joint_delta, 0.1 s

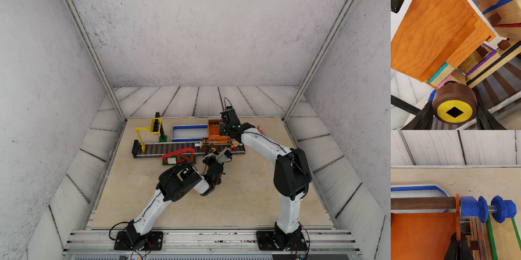R joints 28 113 95 -26 21 17, 506 -110 180, 75 -1 -66, 1 -100 3, 4. L joints -53 134 64 69 -55 45, 415 -29 95, 100 2 -2, 0 -69 -72, 51. Camera -125 54 880, 66 1 -75, 0 -100 -1

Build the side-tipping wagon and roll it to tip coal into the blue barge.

R499501498498494504496 L498485490494498496459
